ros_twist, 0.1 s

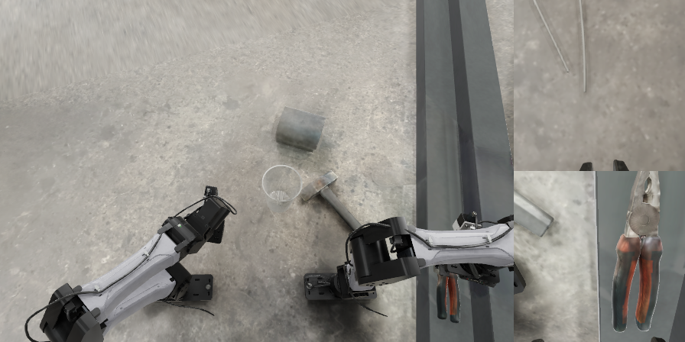R 10 -456 193, -2 -5 -100, -26 -96 5, 64. L 169 141 74, 46 -6 -89, -17 -99 -2, 14. Camera -123 17 952, 47 -1 -88, -1 -100 1

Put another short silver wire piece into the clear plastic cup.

right_twist: {linear: {x: 0.000, y: 0.000, z: 0.000}, angular: {x: 0.00, y: 0.00, z: 0.00}}
right_gripper: {position: 0.064}
left_twist: {linear: {x: -0.003, y: 0.018, z: -0.015}, angular: {x: -0.01, y: -0.07, z: -0.01}}
left_gripper: {position: 0.014}
